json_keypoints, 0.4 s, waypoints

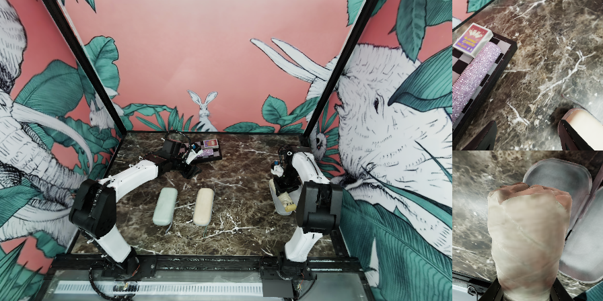R 285 -322 98, -14 5 -99, 30 -95 -10, 40. L 399 78 133, 44 -53 -73, -77 -64 0, 65. Camera -119 -60 889, 63 -1 -77, 1 -100 1
{"right": {"points": [302.1, -328.2, 217.1, 275.9, -293.4, 101.3, 293.9, -350.2, 95.6]}, "left": {"points": [347.0, 141.7, 220.5, 366.4, 51.4, 132.8, 432.3, 105.6, 133.1]}}

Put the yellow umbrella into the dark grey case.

{"right": {"points": [311.1, -346.9, 210.5, 288.1, -316.0, 94.6, 295.2, -360.4, 90.2]}, "left": {"points": [344.3, 145.9, 226.2, 365.1, 53.1, 141.4, 431.5, 107.6, 141.4]}}
